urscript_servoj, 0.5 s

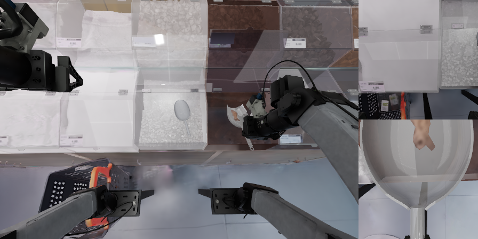R joints -12 74 52 -63 -7 -8, 218 -256 202, 12 10 -99, -6 -99 -10, 12. L joints 12 77 98 -83 6 12, 277 271 415, 48 0 -88, -2 -100 -2, 92. Camera 51 -3 671, 43 -2 -90, -2 -100 2
servoj([-0.2066, 1.2859, 0.9043, -1.0947, -0.1179, -0.1359]) # right
rq_move(221) # right
servoj([0.2103, 1.3389, 1.7162, -1.4549, 0.1001, 0.2112]) # left
rq_move(0) # left

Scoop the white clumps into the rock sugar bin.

servoj([-0.7186, 1.7016, 0.9000, -0.9179, -0.3533, -0.6136]) # right
rq_move(255) # right
